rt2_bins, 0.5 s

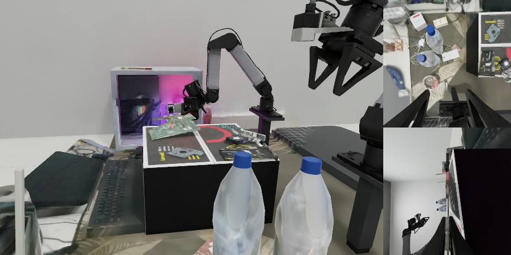R 399 -243 245, 54 83 -14, -11 -10 -99, 8. L 213 363 447, 41 -1 -91, -1 -100 1, 68. Camera 543 806 507, -16 -94 -29, -99 16 1

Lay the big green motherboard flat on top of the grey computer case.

0 94 110 199 135 123 71 255 128 128 128 128 128 128 64
